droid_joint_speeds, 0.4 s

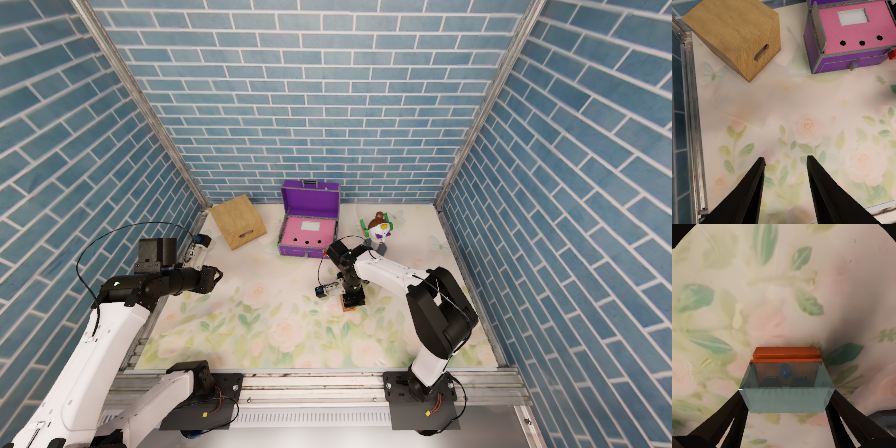R joints 37 102 68 -55 -1 -65, 252 -114 46, 0 3 -100, 98 19 1, 73. L joints 4 58 57 -55 9 13, 260 295 196, 56 -12 -82, -21 -98 0, 43. Camera -54 -58 801, 64 -1 -77, -1 -100 1

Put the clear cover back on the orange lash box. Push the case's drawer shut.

[0.00, 0.00, 0.00, 0.00, 0.00, 0.00, 0.22, 0.00, 0.00, 0.00, 0.00, 0.00, 0.00, 0.52]
